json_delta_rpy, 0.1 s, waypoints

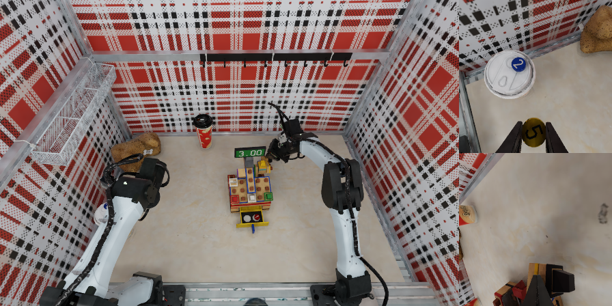R 550 -117 73, 35 52 -78, -22 -76 -61, 0. L 232 376 231, 31 60 -74, 90 -43 3, 23. Camera -122 57 899, 64 0 -77, -1 -100 -1

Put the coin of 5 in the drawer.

{"right": {"position": {"x": -0.1, "y": 0.2, "z": 0.2}}, "left": {"position": {"x": 20.3, "y": -52.2, "z": -8.8}, "rotation": {"roll": 1.6, "pitch": 0.7, "yaw": -8.6}, "grip": 0.12}}
